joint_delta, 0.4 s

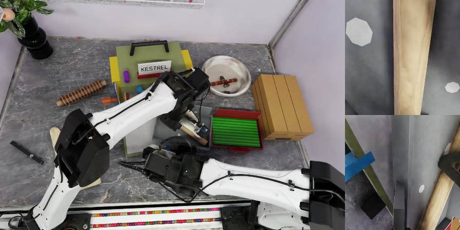R joints 69 91 54 -44 44 -14, 212 -82 87, 68 -16 -72, 70 -14 70, 6. L joints -51 131 119 -68 -2 79, 312 -67 85, 12 -11 -99, -76 63 -17, 28. Camera 12 22 734, 44 -10 -89, -5 -99 9

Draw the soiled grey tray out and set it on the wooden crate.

R500500500500500500494 L496490518462497501499
